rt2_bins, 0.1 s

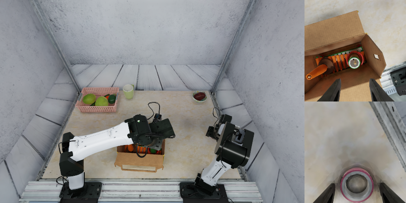R 313 -475 16, 37 -20 -91, -47 -88 0, 69. L 167 -62 243, 38 -14 -91, -34 -94 0, 46. Camera -145 -56 875, 66 0 -75, 0 -100 1

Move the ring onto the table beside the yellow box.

0 128 128 128 128 129 128 81 128 128 128 128 128 128 127
